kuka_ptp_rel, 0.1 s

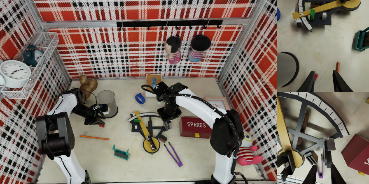R joints 35 111 97 -74 1 12, 313 -97 138, 3 1 -100, 36 -93 0, 25. L joints 10 106 78 -70 39 102, 324 248 123, -1 -64 -77, -100 1 1, 29. Camera -124 52 898, 64 0 -77, -1 -100 -1

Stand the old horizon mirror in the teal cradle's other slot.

R: PTP_REL {A1 -0.11, A2 0.16, A3 -0.36, A4 0.42, A5 0.29, A6 0.08}
R: GRIP(26.8)
L: GRIP(29.7)
